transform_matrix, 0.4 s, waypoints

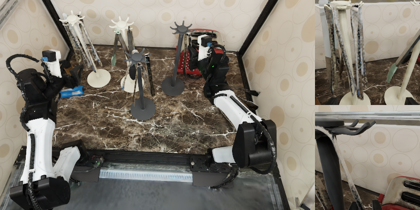R 430 -177 320, 90 43 1, 43 -90 1, 15. L 301 310 322, 96 -25 -14, -25 -97 1, 73. Camera -158 -40 862, 48 0 -88, 4 -100 2
right matrix: -0.017 0.428 0.904 0.430 0.007 -0.904 0.428 -0.177 1.000 0.013 0.012 0.320; gripper: 0.015
left matrix: 0.139 -0.250 0.958 0.301 -0.030 -0.968 -0.249 0.310 0.990 0.006 -0.142 0.322; gripper: 0.073

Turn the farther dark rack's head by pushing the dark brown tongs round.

right matrix: -0.004 0.749 0.663 0.445 -0.003 -0.663 0.749 -0.170 1.000 0.001 0.004 0.326
left matrix: 0.138 -0.251 0.958 0.301 -0.030 -0.968 -0.250 0.310 0.990 0.005 -0.142 0.322; gripper: 0.072
